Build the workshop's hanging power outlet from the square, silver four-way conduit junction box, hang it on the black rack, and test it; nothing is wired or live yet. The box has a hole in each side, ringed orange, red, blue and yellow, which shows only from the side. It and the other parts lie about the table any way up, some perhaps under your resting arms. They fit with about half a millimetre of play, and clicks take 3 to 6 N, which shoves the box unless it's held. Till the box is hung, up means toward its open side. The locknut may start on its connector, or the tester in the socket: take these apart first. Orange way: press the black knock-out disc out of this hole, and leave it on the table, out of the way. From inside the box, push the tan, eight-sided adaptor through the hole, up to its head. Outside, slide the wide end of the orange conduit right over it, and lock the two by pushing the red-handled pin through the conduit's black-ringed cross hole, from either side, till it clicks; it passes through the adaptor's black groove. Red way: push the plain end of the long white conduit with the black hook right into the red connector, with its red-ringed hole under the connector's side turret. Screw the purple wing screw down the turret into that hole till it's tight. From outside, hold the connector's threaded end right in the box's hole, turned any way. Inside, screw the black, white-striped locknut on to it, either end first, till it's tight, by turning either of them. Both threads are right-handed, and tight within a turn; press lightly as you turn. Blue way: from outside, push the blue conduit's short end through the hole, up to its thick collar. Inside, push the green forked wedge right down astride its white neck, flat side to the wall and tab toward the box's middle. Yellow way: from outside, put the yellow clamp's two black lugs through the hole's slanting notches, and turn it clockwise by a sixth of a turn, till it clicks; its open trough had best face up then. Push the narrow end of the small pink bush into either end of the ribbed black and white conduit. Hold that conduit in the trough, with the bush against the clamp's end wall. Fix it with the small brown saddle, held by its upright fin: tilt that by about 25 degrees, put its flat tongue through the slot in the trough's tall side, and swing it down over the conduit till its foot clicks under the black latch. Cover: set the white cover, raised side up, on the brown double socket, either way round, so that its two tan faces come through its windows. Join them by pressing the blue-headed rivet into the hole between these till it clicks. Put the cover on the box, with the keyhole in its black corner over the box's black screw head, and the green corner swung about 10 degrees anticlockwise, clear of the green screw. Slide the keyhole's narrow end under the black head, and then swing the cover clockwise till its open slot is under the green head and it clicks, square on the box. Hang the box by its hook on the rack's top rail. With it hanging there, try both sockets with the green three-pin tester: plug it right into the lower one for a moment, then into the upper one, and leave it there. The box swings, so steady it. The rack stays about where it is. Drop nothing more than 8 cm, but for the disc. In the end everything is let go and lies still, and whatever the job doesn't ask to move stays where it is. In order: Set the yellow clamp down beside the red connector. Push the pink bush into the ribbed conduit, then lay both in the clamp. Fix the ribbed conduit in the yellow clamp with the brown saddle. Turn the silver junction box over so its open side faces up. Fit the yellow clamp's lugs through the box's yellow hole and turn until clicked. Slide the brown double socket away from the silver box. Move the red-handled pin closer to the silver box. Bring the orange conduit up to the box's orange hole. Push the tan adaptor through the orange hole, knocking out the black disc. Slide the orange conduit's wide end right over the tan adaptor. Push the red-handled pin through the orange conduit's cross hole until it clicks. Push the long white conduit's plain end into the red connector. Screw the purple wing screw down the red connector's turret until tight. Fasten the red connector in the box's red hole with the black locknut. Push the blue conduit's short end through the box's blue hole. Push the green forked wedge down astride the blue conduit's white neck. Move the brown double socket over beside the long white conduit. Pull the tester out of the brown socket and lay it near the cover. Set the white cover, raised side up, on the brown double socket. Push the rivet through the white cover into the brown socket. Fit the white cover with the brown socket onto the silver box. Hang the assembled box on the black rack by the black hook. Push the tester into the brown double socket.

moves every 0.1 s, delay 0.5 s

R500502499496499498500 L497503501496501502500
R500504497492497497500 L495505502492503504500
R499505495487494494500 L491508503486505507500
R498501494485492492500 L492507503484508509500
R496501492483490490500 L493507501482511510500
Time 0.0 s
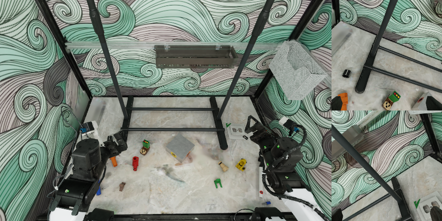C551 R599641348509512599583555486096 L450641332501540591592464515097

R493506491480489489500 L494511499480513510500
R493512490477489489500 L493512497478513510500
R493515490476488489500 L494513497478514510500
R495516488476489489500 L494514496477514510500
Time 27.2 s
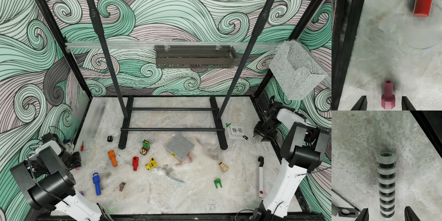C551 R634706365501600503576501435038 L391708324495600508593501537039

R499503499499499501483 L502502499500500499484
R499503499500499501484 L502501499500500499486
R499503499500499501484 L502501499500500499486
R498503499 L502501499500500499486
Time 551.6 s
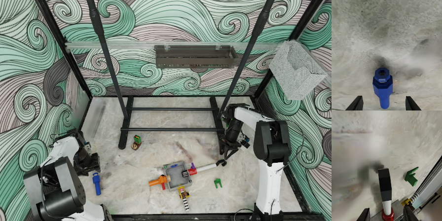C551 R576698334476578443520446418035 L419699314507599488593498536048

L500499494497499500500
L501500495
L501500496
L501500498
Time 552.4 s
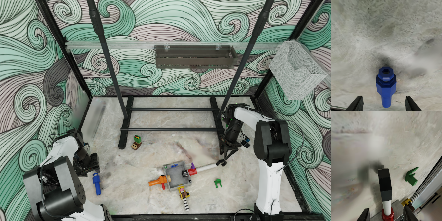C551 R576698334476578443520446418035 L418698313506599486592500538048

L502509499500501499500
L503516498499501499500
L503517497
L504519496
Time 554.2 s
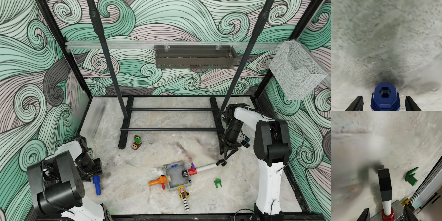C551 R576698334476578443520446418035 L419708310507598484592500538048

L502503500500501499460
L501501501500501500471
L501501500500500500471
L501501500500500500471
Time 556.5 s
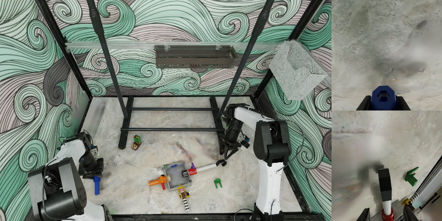C551 R576698334476578443520446418035 L424703309503598483598501520030

L509493488498529502490
L508494488498528502490
L508494488497528501490
L508495488497528501490
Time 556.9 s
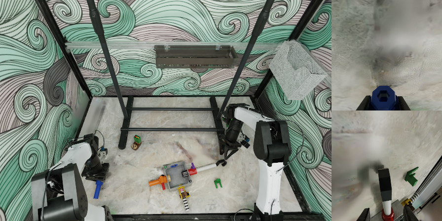C551 R576698334476578443520446418035 L427703306498598480600501497030

L508494488498528501490
L508494487498528502490
L508494488498527502490
L508495488497527502490
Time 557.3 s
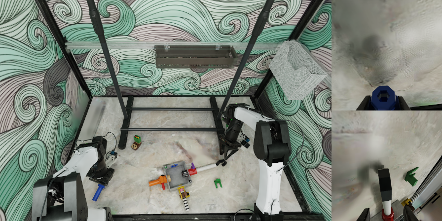C551 R576698334476578443520446418035 L432703303491598481594502466030

L508495488497527502490
L508495487497527502490
L508495487497527502490
L508495487497527502490
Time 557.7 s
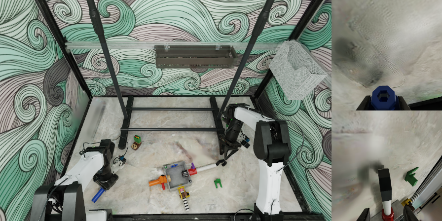C551 R576698334476578443520446418035 L435703300485597483583503445030

L507495487496527502490
L507495488497527502490
L507495488497527502490
L505504489497523502490
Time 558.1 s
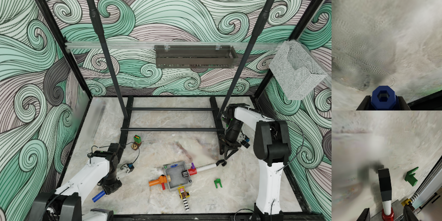C551 R576698334476578443520446418035 L440703297479597487563503422030

L503513491497518502490
L500518495498511502490
L500518501500506501490
L501510506502504500490
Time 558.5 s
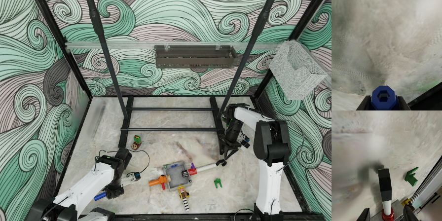C551 R576698334476578443520446418035 L444703294475596492539503408030

L501504507503503499490
L501500507502503499490
L501500507502502499490
L501500507503502499490
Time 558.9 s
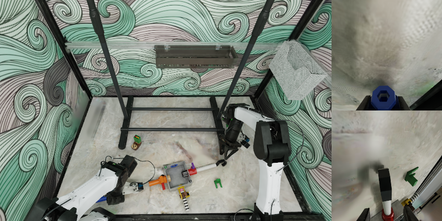C551 R576698334476578443520446418035 L445708290472596492523499403030

L502500507503502499490
L502500507503501499523
L501500506503501499523
L501499506503501499520
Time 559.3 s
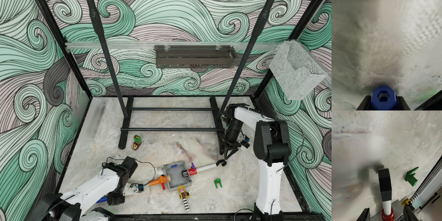C551 R576698334476578443520446418035 L445709290471595492522498402030

L500498502
L499498500
L499498499
L499498499
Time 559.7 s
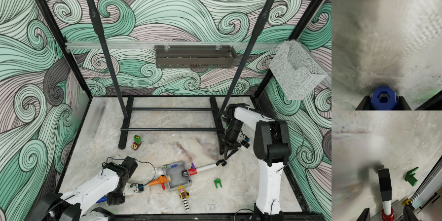C551 R576698334476578443520446418035 L445710291472596493521499402041

hold
L499499498
L499499498
L501492498
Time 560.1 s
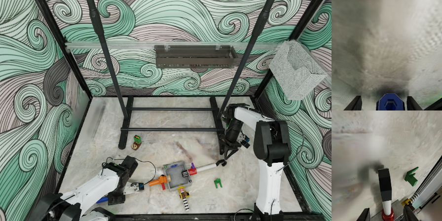C551 R576698334476578443520446418035 L446710292472596495520501402051

L504485499
L508472501
L512463504
L509472501
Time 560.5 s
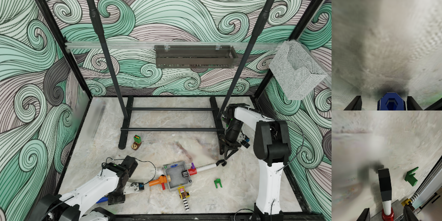C551 R576698334476578443520446418035 L446709292472596496520502402051

L503484496498497500500
L499495493497497501500
L500497496498498500500
L502498499
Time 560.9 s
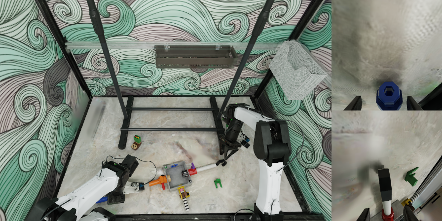C551 R576698334476578443520446418035 L447705292472596496518501402051

L503498500
L503498501
L503498502
L503499502
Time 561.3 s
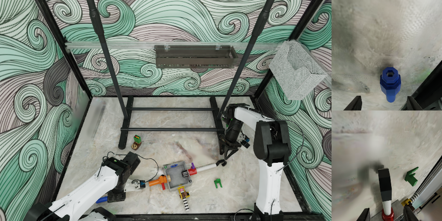C551 R576698334476578443520446418035 L448700292471596496518501402051

hold
hold
hold
hold
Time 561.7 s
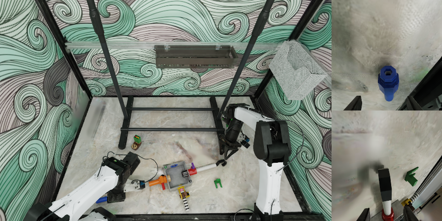C551 R576698334476578443520446418035 L448699292471596495520501402051

L500498500500495500500
L499495500501490499500
L498495500502484499500
L496498498502480498500
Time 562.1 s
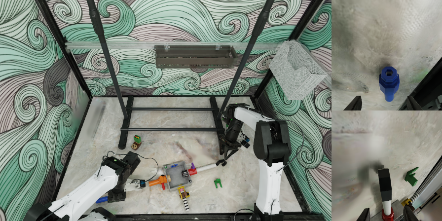C551 R576698334476578443520446418035 L448699292472596495520501402051

L495499497502476498500
L495500497502474498500
L496500498503473498500
L496500498503473498500
L496499499503472498500
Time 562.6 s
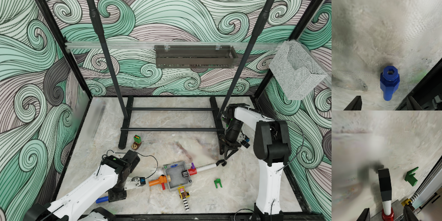C551 R576698334476578443520446418035 L449698293473596495526502403051

L496499499503472498500
L496499499503472498500
L496499499503473498500
L496499499503473498500
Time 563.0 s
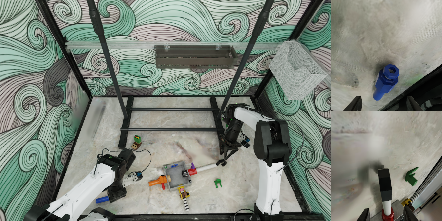C551 R576698334476578443520446418035 L447698292477597490551503414051

L496499499503473498500
L497499499503472499495
L497500499503472499495
L496500499503472499500
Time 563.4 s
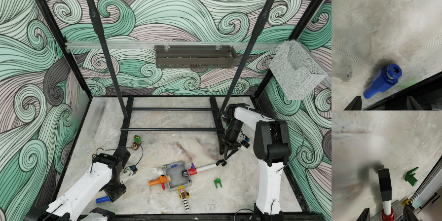C551 R576698334476578443520446418035 L446698292482598486573504432051

L496500499503472499500
L496500499502472499500
L496500498502473498500
L496500498501472499500
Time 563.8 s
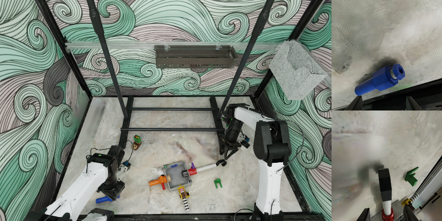C551 R576698334476578443520446418035 L445698291488598485588504454048

L496500498501473499500
L496501498501473499500
L496501498501472499500
L496501498501472499500
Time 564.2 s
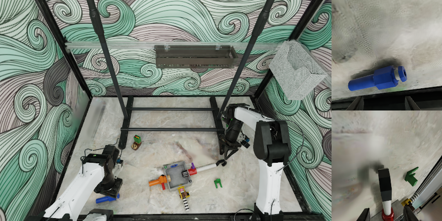C551 R576698334476578443520446418035 L444698291493599485598503480047

L496501498501472499500
L496501498501473499500
L496502497500473499500
L496502497500473499495
